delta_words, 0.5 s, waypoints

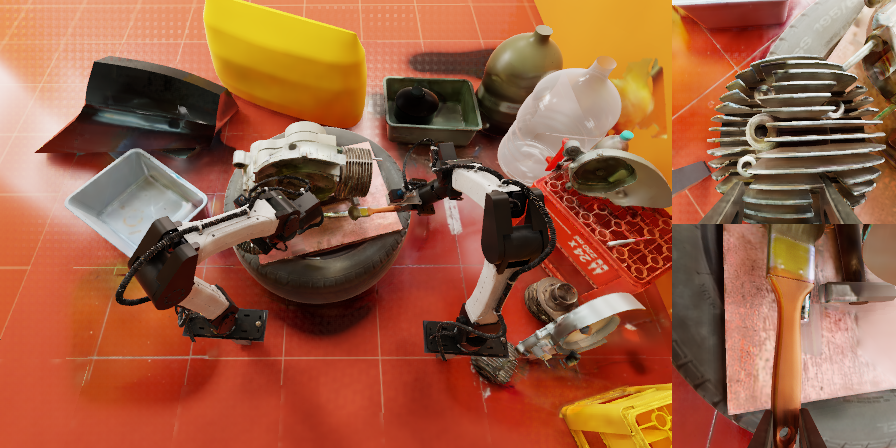R 184 889 513, -60 80 7, -19 -22 96, 17. L -196 849 409, -44 83 34, 62 1 78, 47. Camera 1176, 0 89 46, 100 0 0

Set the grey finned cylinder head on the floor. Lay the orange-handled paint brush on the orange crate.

R right 152 up 47 near 95 cw 28 tipleft 1 close 17 L right 119 up 17 near 46 tipaway 2 cw 34 tipleft 1 close 44
